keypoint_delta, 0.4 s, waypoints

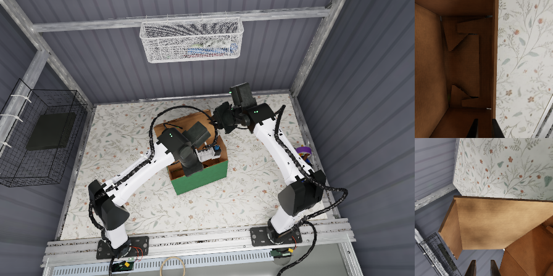R 4 683 480, -68 65 33, 38 71 -59, 13. L -55 771 323, 19 98 8, 35 1 -94, 13. Camera 962, -1 86 51, 100 1 0

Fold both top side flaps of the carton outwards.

R490491460545550485551534489 L448448494470503538481492531
